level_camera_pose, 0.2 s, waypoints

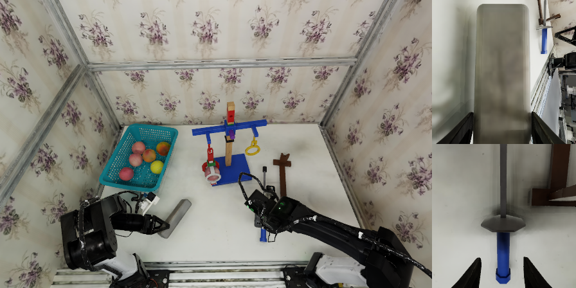R 179 843 303, 4 95 31, 99 0 -13, 45. L -216 865 290, 84 54 8, 53 -78 -32, 62. Camera 923, -1 78 63, 100 1 0
R545711326504595531599500487045 L446716322584554508553422468062

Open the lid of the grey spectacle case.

R545711326503595531599501487046 L446717323583555508554422468092
